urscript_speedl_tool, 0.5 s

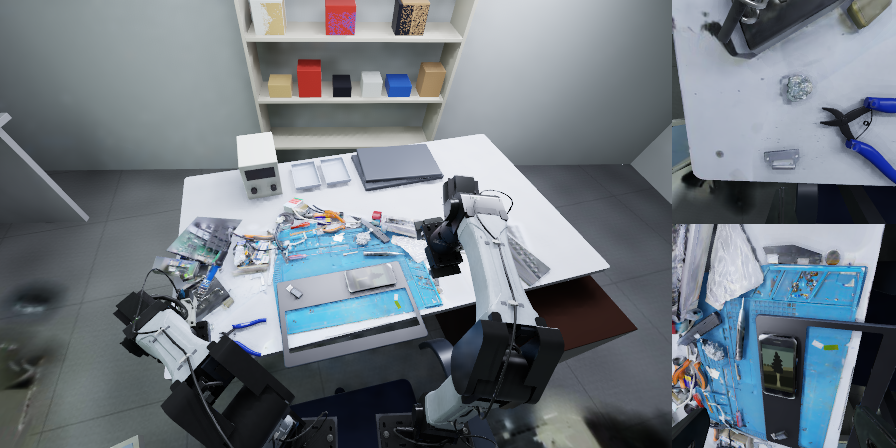R 236 611 398, -8 96 25, 21 26 -94, 91. L -321 735 216, -8 98 18, 96 3 26, 0. Camera 806, 1 78 63, 100 -2 0

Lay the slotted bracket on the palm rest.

speedl(in_tool([0.000, 0.000, 0.000, 0.00, 0.00, 0.00]), a=5) # right
rq_move(0) # right
speedl(in_tool([-0.022, -0.002, 0.049, -0.01, -0.02, -0.09]), a=5) # left
rq_move(110) # left
